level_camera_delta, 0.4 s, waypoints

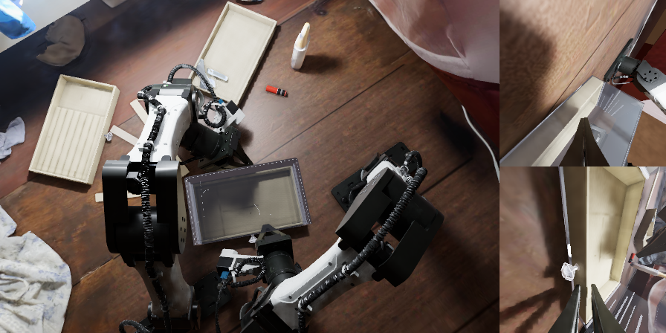R 37 822 14, -17 74 65, -12 -67 73, 16. L -5 801 156, 76 59 -29, 64 -76 11, 0. Camera 856, 0 98 19, 100 0 0

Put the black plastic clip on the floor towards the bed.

R509459474488496508501 L447481511510491506500
